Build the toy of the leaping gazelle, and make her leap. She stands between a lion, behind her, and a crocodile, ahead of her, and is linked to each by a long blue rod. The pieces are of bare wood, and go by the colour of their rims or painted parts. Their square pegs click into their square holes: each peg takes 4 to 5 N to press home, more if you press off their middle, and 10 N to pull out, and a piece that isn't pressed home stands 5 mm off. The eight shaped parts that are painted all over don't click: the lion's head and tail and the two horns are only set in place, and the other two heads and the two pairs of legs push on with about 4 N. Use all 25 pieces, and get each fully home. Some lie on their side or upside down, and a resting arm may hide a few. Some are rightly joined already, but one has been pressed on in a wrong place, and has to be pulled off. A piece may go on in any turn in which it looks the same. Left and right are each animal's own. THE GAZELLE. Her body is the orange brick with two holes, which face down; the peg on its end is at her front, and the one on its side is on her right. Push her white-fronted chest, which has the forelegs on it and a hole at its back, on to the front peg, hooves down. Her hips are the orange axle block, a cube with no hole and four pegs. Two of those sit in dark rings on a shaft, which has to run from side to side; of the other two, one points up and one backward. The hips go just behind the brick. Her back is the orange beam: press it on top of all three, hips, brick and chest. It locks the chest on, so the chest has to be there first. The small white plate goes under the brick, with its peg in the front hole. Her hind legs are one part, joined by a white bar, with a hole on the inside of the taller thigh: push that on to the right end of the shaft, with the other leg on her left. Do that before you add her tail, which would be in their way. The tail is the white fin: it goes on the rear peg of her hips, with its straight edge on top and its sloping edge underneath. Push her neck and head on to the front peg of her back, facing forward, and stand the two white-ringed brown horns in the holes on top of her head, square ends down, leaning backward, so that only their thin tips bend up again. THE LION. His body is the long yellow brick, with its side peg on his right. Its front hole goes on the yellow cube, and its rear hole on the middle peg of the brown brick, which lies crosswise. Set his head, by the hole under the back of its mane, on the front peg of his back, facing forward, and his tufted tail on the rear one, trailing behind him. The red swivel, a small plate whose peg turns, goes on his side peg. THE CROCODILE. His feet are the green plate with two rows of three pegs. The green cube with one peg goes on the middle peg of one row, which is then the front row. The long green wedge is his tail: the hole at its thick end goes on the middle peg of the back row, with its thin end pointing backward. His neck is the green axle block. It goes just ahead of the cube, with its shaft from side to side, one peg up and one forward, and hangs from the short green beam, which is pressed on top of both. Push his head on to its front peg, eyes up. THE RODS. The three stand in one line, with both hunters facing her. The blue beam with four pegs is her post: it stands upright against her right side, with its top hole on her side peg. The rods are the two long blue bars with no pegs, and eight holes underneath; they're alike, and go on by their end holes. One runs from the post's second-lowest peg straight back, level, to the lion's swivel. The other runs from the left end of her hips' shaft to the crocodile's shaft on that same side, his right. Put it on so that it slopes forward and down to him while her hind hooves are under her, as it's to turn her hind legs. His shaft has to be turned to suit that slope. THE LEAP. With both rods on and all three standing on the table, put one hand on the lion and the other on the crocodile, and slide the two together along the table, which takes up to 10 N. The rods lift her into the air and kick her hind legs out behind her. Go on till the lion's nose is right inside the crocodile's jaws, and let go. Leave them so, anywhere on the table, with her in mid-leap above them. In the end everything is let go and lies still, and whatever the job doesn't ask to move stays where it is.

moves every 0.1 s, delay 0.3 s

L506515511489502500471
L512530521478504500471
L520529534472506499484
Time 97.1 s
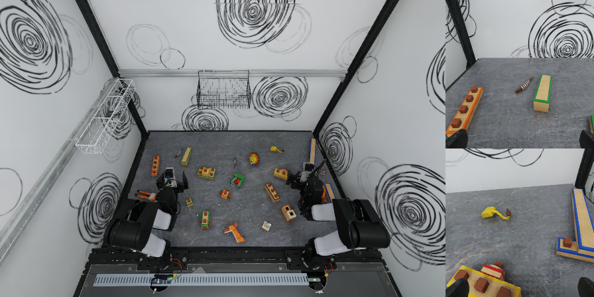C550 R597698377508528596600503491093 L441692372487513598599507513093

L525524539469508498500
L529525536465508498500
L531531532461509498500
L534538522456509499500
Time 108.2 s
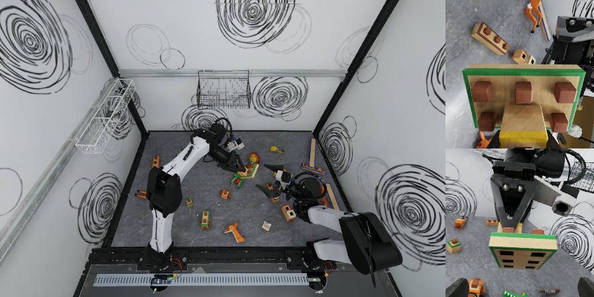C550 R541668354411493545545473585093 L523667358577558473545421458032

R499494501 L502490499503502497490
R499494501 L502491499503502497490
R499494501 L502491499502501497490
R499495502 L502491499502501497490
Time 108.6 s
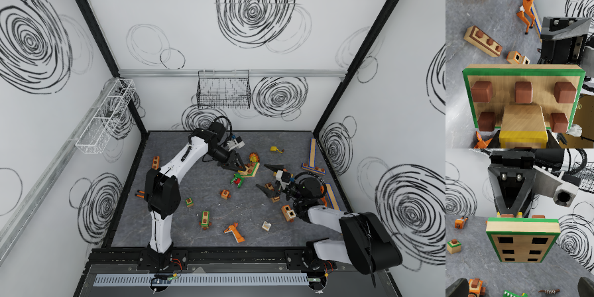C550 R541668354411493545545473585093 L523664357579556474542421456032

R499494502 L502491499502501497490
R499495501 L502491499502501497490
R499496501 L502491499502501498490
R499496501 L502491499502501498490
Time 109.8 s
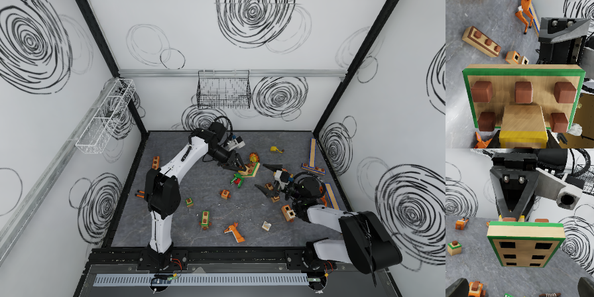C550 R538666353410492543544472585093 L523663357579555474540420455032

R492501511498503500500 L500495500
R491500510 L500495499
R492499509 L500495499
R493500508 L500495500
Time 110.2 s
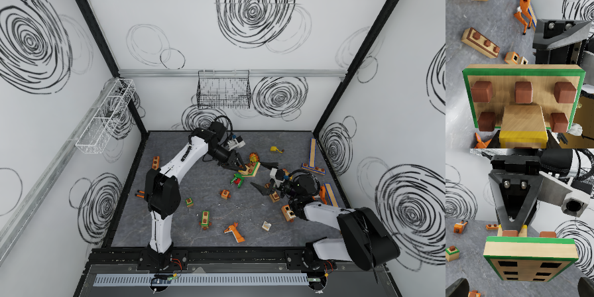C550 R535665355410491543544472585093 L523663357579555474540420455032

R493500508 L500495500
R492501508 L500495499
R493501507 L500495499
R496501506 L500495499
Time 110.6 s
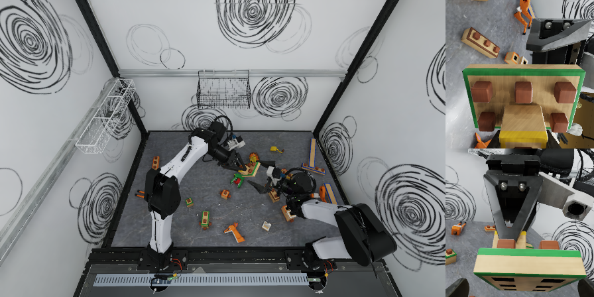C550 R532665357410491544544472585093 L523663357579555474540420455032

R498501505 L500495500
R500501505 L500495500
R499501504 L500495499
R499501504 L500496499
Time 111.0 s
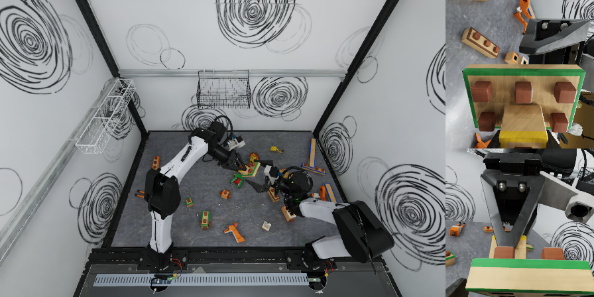C550 R530665358411491544545472585093 L523663357579555474540420454032

R499501504 L500496499
R499501504 L500496499
R499501503 L500496499
R500501503 L500496499
R500501503 L500496499
R500501502 L500496499
R500500502 L500497500
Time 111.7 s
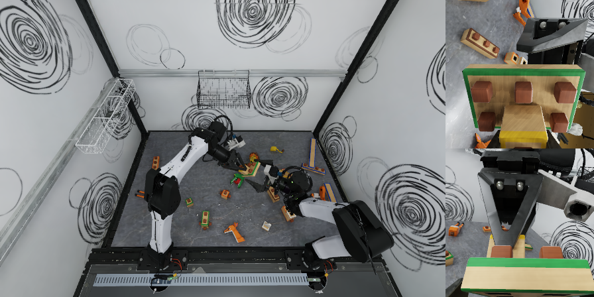C550 R530665358411491545545472585093 L523663357579555474540420454032

R500500502 L500497500
R500500502
R500500502
R500500502
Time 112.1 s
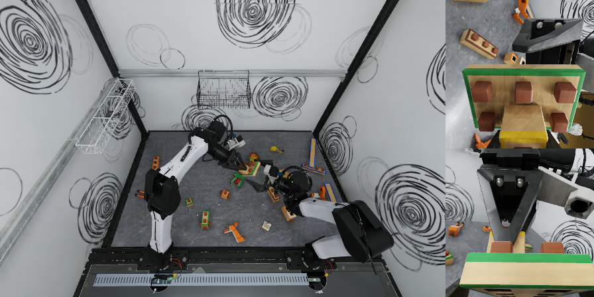C550 R530665359411492545545472585093 L523662357580554474539420454032

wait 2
R500500501500501500460
R500500501500501500460
R500500501500500500476
R499501500500500500487
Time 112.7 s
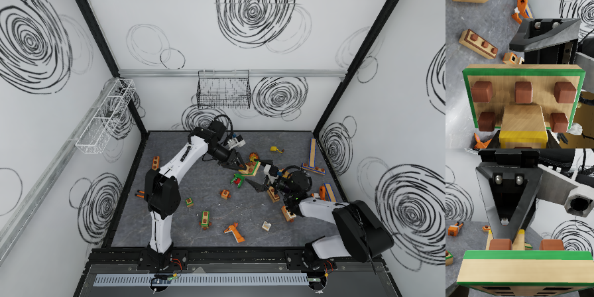C550 R530665359411492545545472585084 L523662357580554474539420454032

R499500500500500500487
R500500500500500500487
R499500500
R499501500
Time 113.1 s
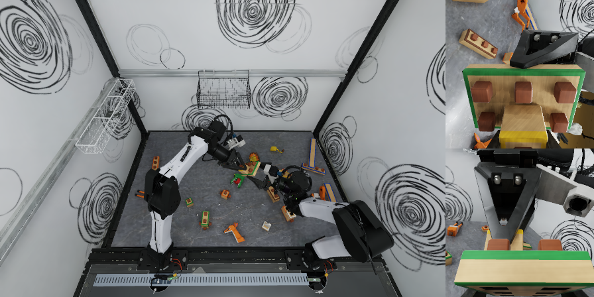C550 R530665359411492545546472585063 L523662357580554474539420454032

R500500501
R499500500
R501512501495501498490 L496496504502498499490
R504523502491502496490 L493491507503497498490
R506531503488502493490 L490488509504496498490
R509540503484502489490 L488484510505496497490
R509547501481504489490 L487482511506495497490
R510552499478506490490 L486479511506495497490
R511552498479506491490 L486480511506495497490
R511555499479506493490 L485478512507495497490
R511558500479506495490 L484477513507494496490
R512559501479504495490 L483475514508494496490
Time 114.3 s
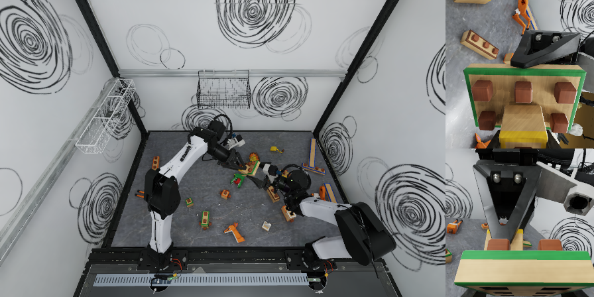C550 R530665359411494546546472584063 L523662357580554474539421454032

R513558501480501495490 L482473514508493496490
R513560499478499491490 L481471514508493495490
R509547494482497491490 L489472508507496495490
R504517491492495495490 L496487504503498497490
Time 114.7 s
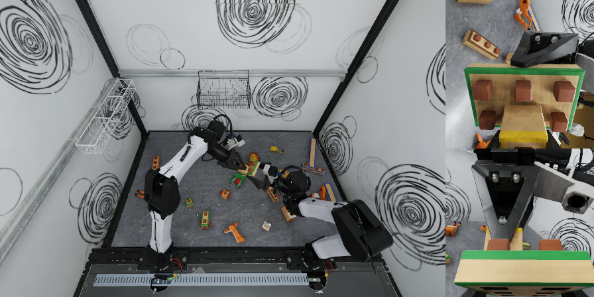C550 R531671361413496549548477584063 L520661360580556478541422454032

R502508490495497495490 L498502505
R502504491496499494490 L499509504
R501500493498500498490 L499509504
R501498497501501502490 L499509504
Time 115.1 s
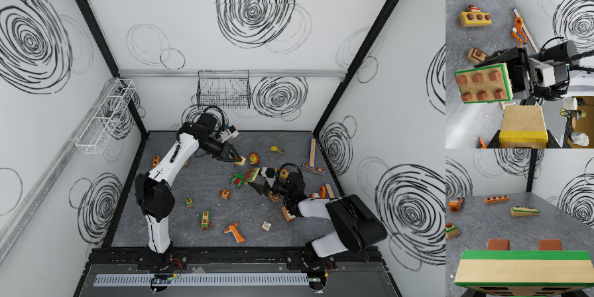C550 R534684360413512548547489587063 L518652361584552484538423448032

R500498498501501503490 L499509504
R500498498 L499509505498498502490
R500498496 L499509505
R500498496 L499509504
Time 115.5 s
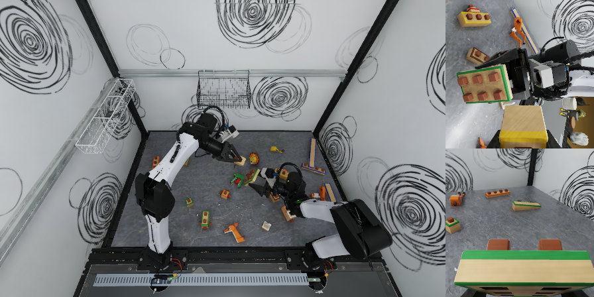C550 R534684359414515549547490587063 L518652361584552484537423448032

R500499495 L499509504
R500500495 L499509504
R500500495 L499510504
R500500495 L499510504
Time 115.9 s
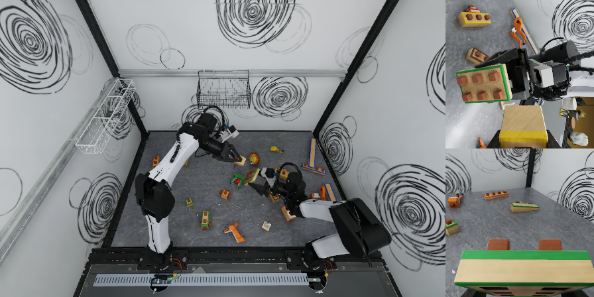C550 R534684360414514549548489587063 L518652361584552484537423448032

R500500495 L499510504
R500500495 L498510503
R500500495 L498510503498499502490
R500500496 L498510503498499502490
R500499497 L498510503498499502490
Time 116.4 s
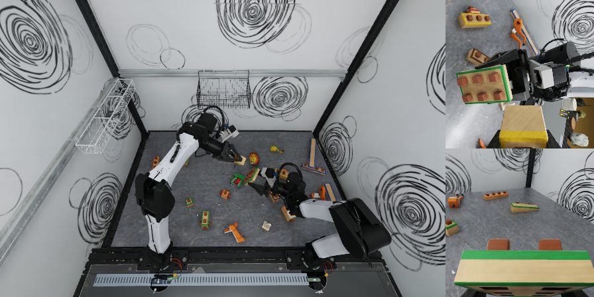C550 R534684360414514549548489587063 L518652361584551484537423448032

L498510503498499502490
L498510503
L498509503
L499507503
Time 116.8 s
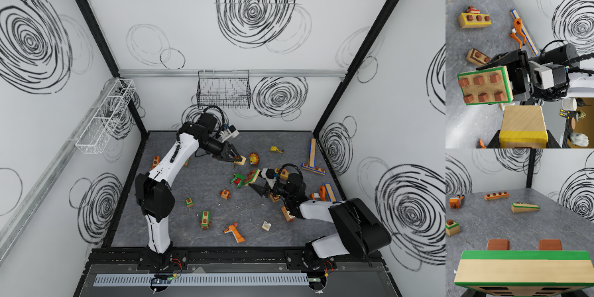C550 R534684359414513549548490587063 L518652361584551484537423448032

L499506503
L499506503
L499506504
L499505504
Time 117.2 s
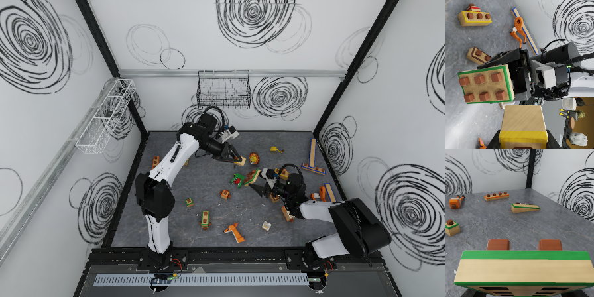C550 R534684359414513549548490587063 L518653361584552484538423449032

L499505504
L499505504
L499505504
L499505504
R510506511495507497490 L501521500501499509490
R520512522489514494490 L503537496503499517490
R531511532486520492490 L505556487503500525490
R539505540486524491490 L506565480504502529490
R539497538489522492490 L502566475506504532490
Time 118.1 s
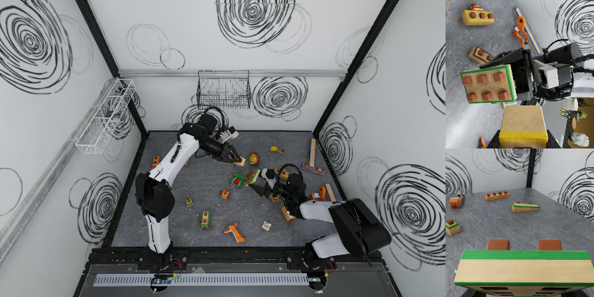C550 R535685359415515550549491587063 L518655361582554485541424449032

R536493532492520494490 L496563475508504533490
R524495520495513496490 L488560475511505534490
R513495512498507498490 L483558474513506535490
R506495507499503499490 L476554474516507536490
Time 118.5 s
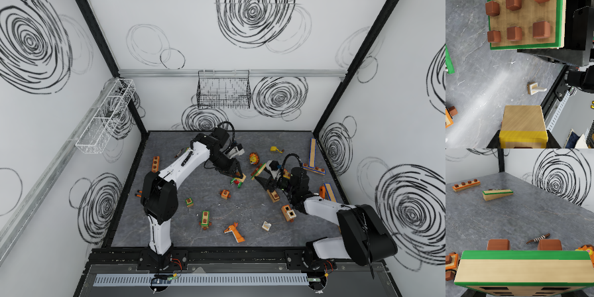C550 R546684370429526565567496574063 L520679352560578481560441446032

R505493507 L471549476518509536490
R505492507 L470541478519510532490
R504491507 L470537481519511529490
R504491507 L477529487515508521490
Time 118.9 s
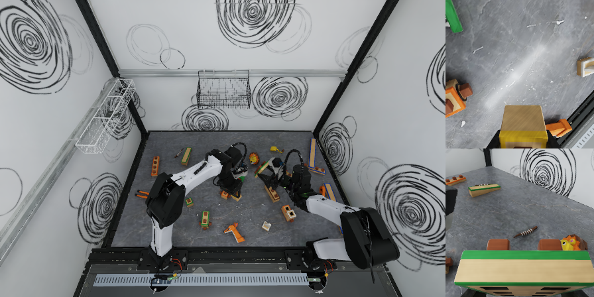C550 R548685371432529567570498572063 L514700340526595484569470434032

R504491507 L485523492511506514490
R504490507502502500490 L491516498507502507490
R504491507502502500490 L493514499504501505490
R504491507502502500490 L494508500503500504490
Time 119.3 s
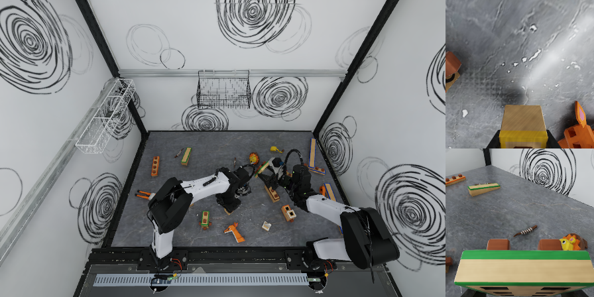C550 R548685371432530567570498572063 L507713332502600494564494423032

R504491507502502500490 L495504500502500503490
R504491507502502500490 L496502500502500503490
R504491507502502500490 L495502499501500504490
R503492506 L494502499501500504490
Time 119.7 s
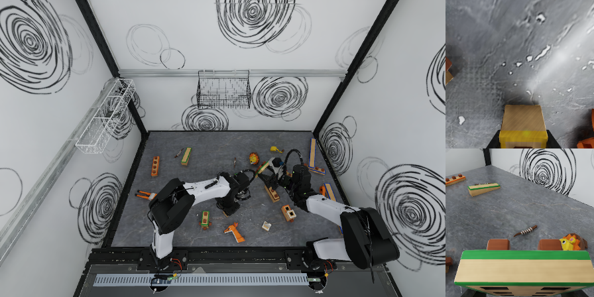C550 R548685371432530567570498572063 L507716332501600496563497423032

R502494504 L494502498501500504490
R502498502 L494502498501500504490
R501499501 L494502498501500504490
L494502498501500504490
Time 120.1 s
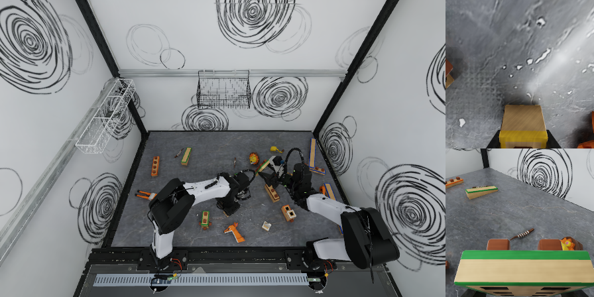C550 R549683372433528568571497571063 L507716332502600497563497423032

L494501498501500504490
L495501498500499504490
L495501498500500503490
L496501497500500503490
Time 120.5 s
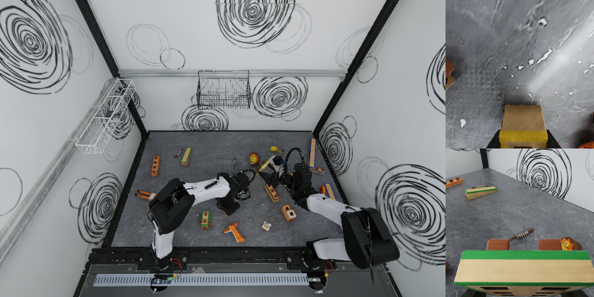C550 R549683372433529568571497571063 L507716333501600497563497423032

L496501497500500503490
L496501497500500503490
L495501497500500503490
L495501497500500503490
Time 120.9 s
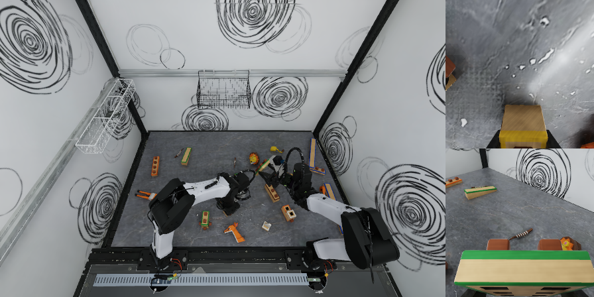C550 R549683373433529569571497570063 L507716333501600497564498423032

L496501497500500503490
L497500497
L496500497
L496500497
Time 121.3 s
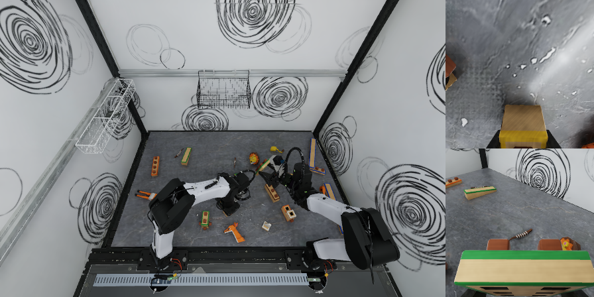C550 R549683373433529569571497570063 L506716333500600498564498423032

L496500498
L496500498
L497500497
L497500497
L497500497500500502534
L496500497500500502534
L497500497500500502523
L497500498
L497499498
L497499498
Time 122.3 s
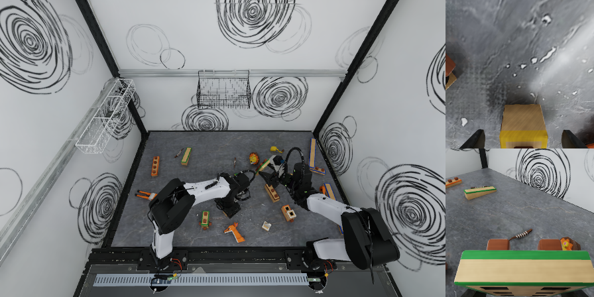C550 R549683373433529569571497570063 L506716332500600498564498423065

L496490497499500502500
L494481496498500503500
L493468497498499503500
L494456499499498502500
L490450505501490500500
L484449508502483499500
L467459516502469499500
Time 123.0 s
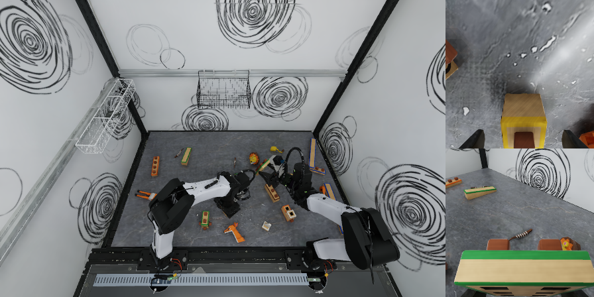C550 R549683373433529569571497570063 L506712332497600496564499423065

L455470521502459499500
L444481519501452500500
L438490514500449501500
L437495506499447502500
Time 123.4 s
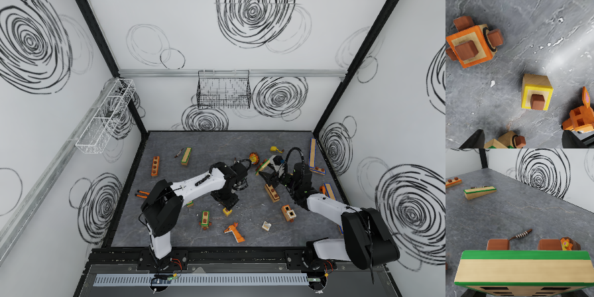C550 R549683373433529569571497570063 L500700338501600499580498441065

L437495504499447502500
L441496501500448501500
L442496499501449501500
L453501497502459501500
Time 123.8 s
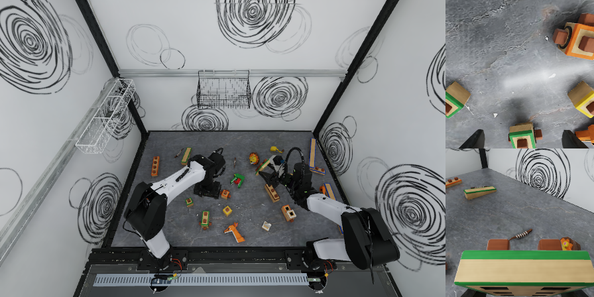C550 R549683373433529569571497570063 L480699343501600498599499490065

L463505498503468501500
L478510498502481501500
L486513497501490501500
L493508499501495501500
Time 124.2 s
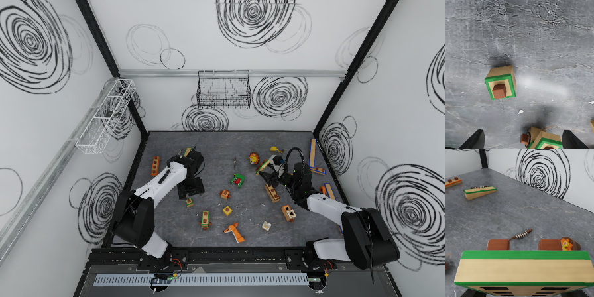C550 R549683373433529569571497570063 L464700343501600498594499535065

L495502501502497501500
L497497503502498501500
L496497502
L496497501
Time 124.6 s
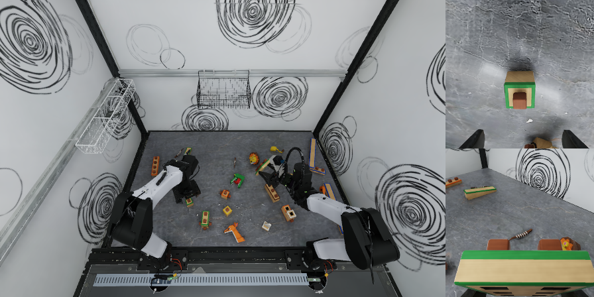C550 R549683373433529569571497570063 L462704342501600497591500542065

L496497501
L496497501
L496497500
L496497500
L497497500
L497497500
L497497500
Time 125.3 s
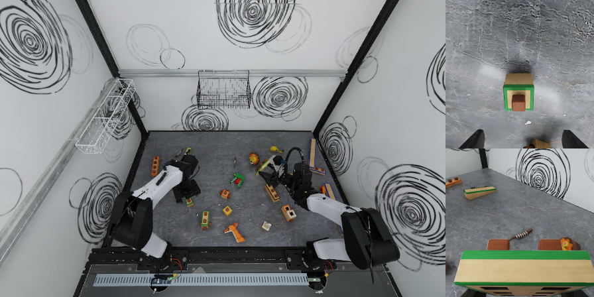C550 R549683373433529569571497570063 L461704343501600498590500543065

L497497500
L498497500
L498497500
L498497500
L498497500
L498497500
L499497500
L499497500
L499497500
L499497499
L499497499
L499498499
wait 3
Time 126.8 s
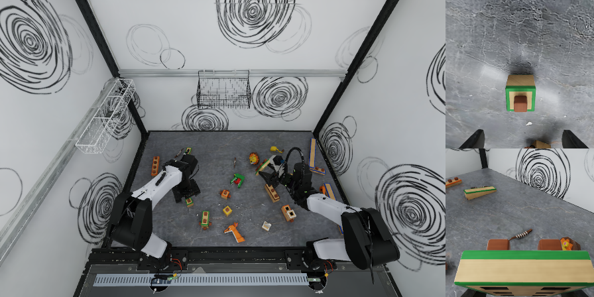C550 R549683373433529569571497570063 L461703343501600499590500543065

L499507499
L499516499500499500500
L499523499
L500525500
L501522503
L501520504
L501519503
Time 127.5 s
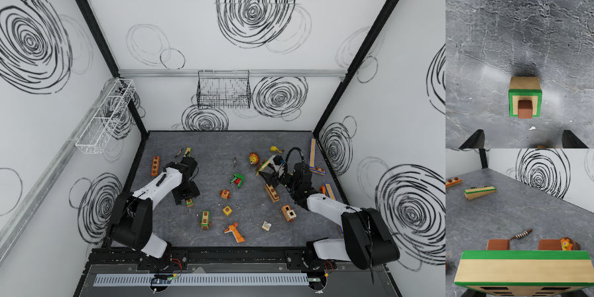C550 R549683373433529569571497570063 L460708341500600499590500544065

L501518502
L501517502
L500516502
L500516501
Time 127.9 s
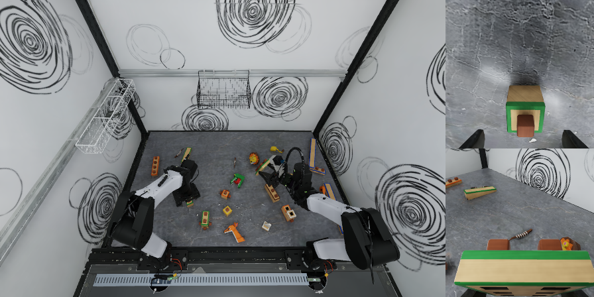C550 R549683373433529569571497570063 L460712342501600500590499544065

L500514500
L500512499
L500509500
L500508499
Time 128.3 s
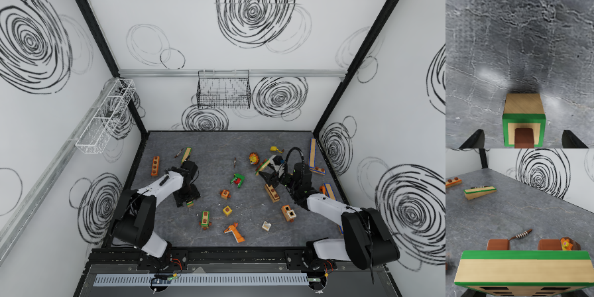C550 R549683373433529569571497570063 L460714343501600501590499544065

L500508499
L500508499
L500508498
L500508498
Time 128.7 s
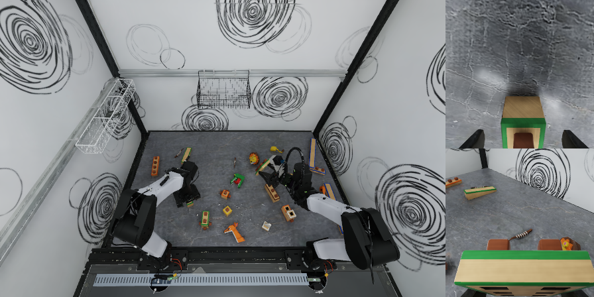C550 R549683373433529569571497570063 L460715343501600501590499544065

L500508498
L500508498
L500508498
L500507498
L500504499
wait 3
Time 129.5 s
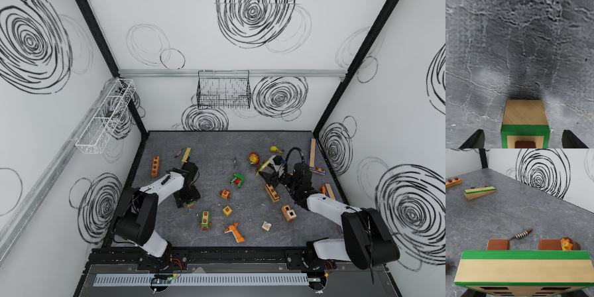C550 R549683373433529569571497570063 L460716342501600499590500544065

L500501500500500500460
L500501500500500500460
L500500500500500500471
L500500500500500500487
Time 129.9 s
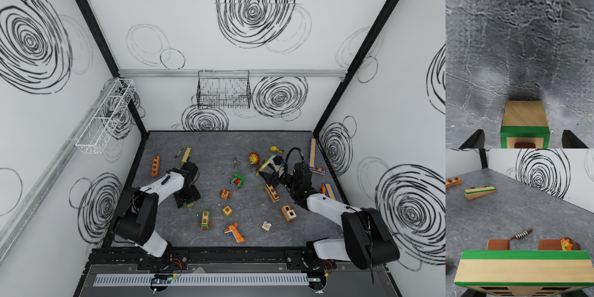C550 R549683373433529569571497570063 L460716342501600500590500544056

L500500499500500500487
L500500499500500500487
L500500499
hold
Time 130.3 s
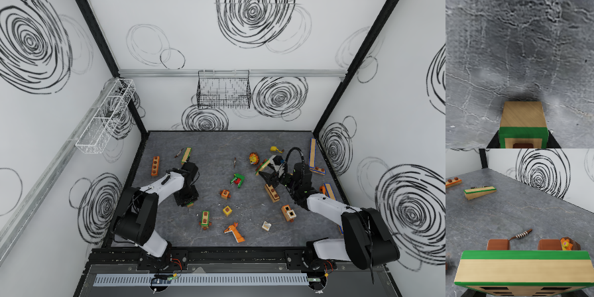C550 R549683373433528569571497570063 L460716343501600500590500544032

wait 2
R485488492506492502490 L500491496498500500490
R469476483511483504490 L499482492496501500490
R457465473516475506490 L508470495498503496490
R450458465520470508490 L518459502502505490490
R451454458522468508490 L536450512508510480490
R453454453522467509490 L551446515512515472490
R458456449522468508490 L559443513514520467490
R463459446522468508490 L564439511515524464490
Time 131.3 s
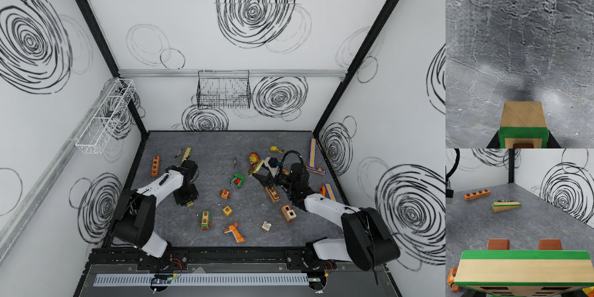C550 R535674365416515553551489585063 L463709343506600500590495543032

R471467450519473507490 L564433508517526463490
R477473456516476506490 L563427506520527463490
R486484472510486504490 L560422500521528464490
R494492487505493502490 L557418495523528464490
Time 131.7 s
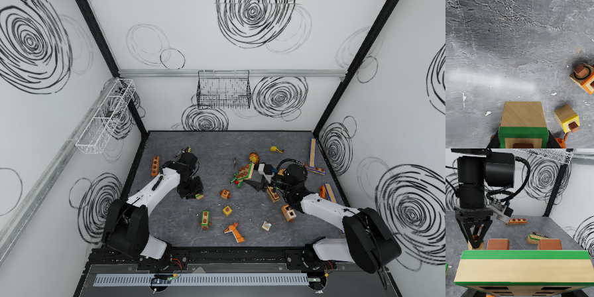C550 R522663350403501525524473593063 L477695346535593507590464526032

R498497495502498501490 L552415490524528465490
R499499498 L548413485525529465490
L542416484525527469490
L537420484525524471490
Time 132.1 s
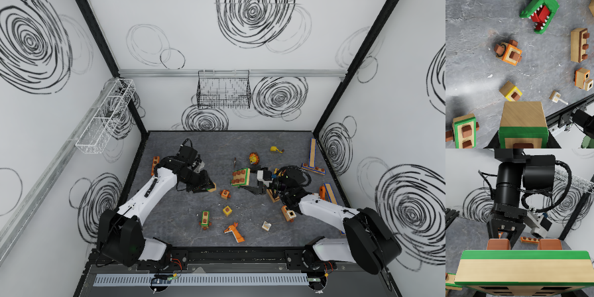C550 R519659345401497514515466593063 L491677344564577509577436500032

L532439488520518478490
L528455492517513484490
L524470495512509489490
L522479496509507491490
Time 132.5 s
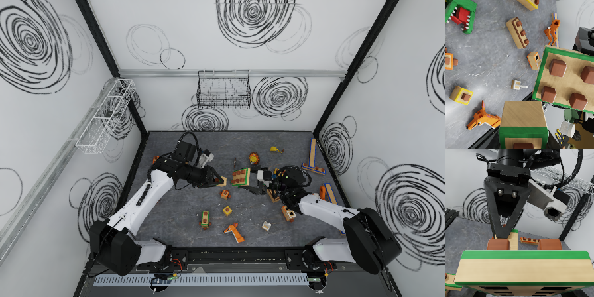C550 R519659344401496514515466593063 L500660340581558506558422476032

L516482496507506492490
L511484497506505493490
L508484498505504494490
L507484497505504494490
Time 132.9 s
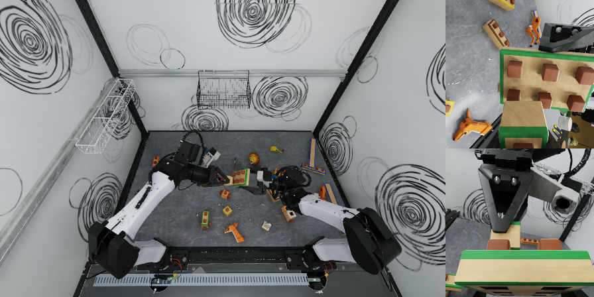C550 R518659344401496514514466593063 L505658339584554504553421469032

L507485497505504494490
L507485497505504494490
L507485497505504494490
L507485496505504495490
L507485496505504495490
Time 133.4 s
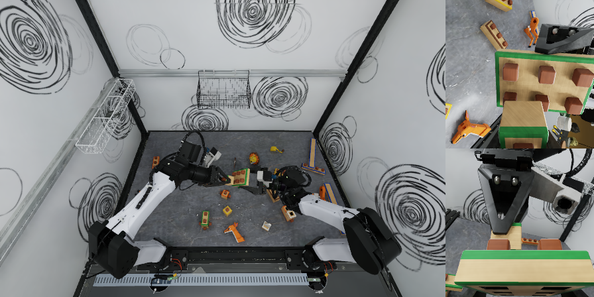C550 R518659344401496514514466593063 L506658339584554505552421469032

L507485496505504495490
L506485497505504495490
L506485497505504495490
L506485497505504495490
L506485497505504495490
L506485497505504495490
L506485497504504495490
L505486497504504495490
L503488498504503496490
L502489499504502497490
